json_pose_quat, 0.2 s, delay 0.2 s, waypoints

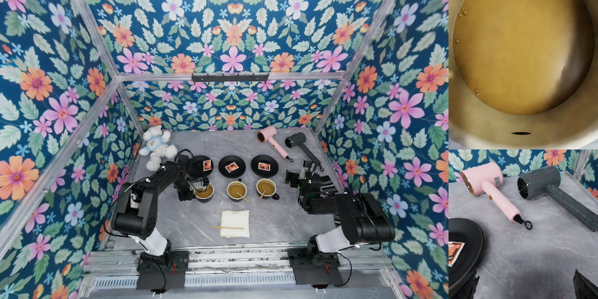R 369 -323 80, 91 -10 -41, -12 -99 -3, 96. L 264 222 46, -3 -17 -99, -96 -28 7, 19. Camera -126 67 876, 64 -2 -77, -2 -100 0
{"right": {"position": [0.369, -0.323, 0.080], "rotation": [0.019, 0.838, -0.061, 0.543], "gripper": 0.096}, "left": {"position": [0.264, 0.222, 0.046], "rotation": [0.075, 0.799, -0.596, 0.039], "gripper": 0.019}}

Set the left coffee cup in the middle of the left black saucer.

{"left": {"position": [0.328, 0.227, 0.101], "rotation": [0.055, 0.862, -0.497, 0.079], "gripper": 0.000}}
